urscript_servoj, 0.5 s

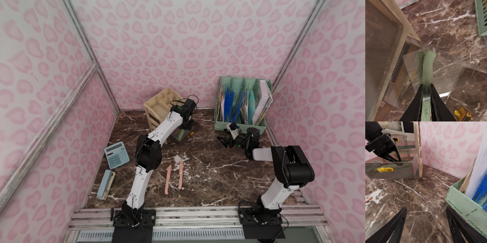R joints 2 101 39 40 -44 -15, 414 -179 118, 65 71 -27, 73 -68 -2, 75. L joints -31 131 126 -64 -10 -8, 466 52 134, 38 -4 -92, -34 -93 -10, 16. Camera -119 63 884, 64 0 -77, -1 -100 -1
servoj([0.0303, 1.7570, 0.6758, 0.6914, -0.7635, -0.2639]) # right
rq_move(55) # right
servoj([-0.5440, 2.2891, 2.2036, -1.1170, -0.1672, -0.1479]) # left
rq_move(212) # left

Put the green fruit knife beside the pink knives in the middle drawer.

rq_move(54) # right
servoj([-0.5392, 2.3352, 2.2638, -1.2086, -0.1104, -0.1283]) # left
rq_move(217) # left
